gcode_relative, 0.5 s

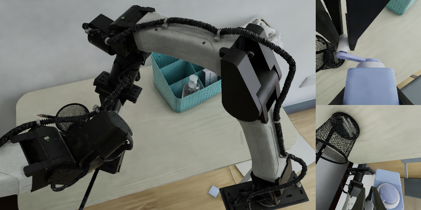R 240 36 153, -34 47 -82, -53 -81 -24, 11. L 165 45 141, 49 -26 -83, -51 -86 -3, 57. Camera -119 1 739, 52 -13 -85, -23 -97 1

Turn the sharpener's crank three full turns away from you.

T1 G91 G1 X-23.6 Y-21.6 Z-48.1 A0.0 B0.0 C0.0 S9.5
T2 G91 G1 X-0.4 Y-0.3 Z-0.6 A0.1 B0.2 C0.0 S15.1
